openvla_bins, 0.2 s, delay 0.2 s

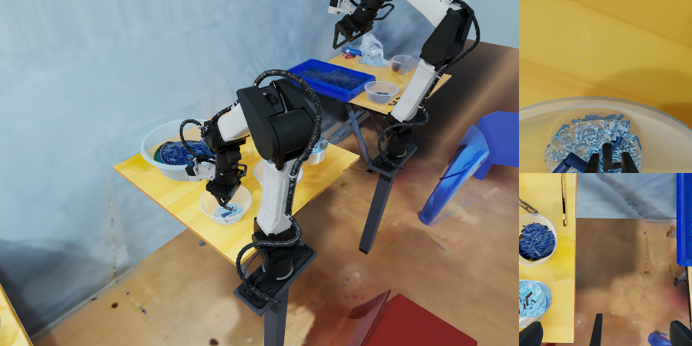R 279 -436 1106, -37 47 80, 66 -47 59, 94. L -99 77 927, -13 71 69, 38 -61 70, 16. Camera 676, 0 -78 -62

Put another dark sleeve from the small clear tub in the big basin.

128 128 128 128 128 128 255 128 129 127 128 128 128 44
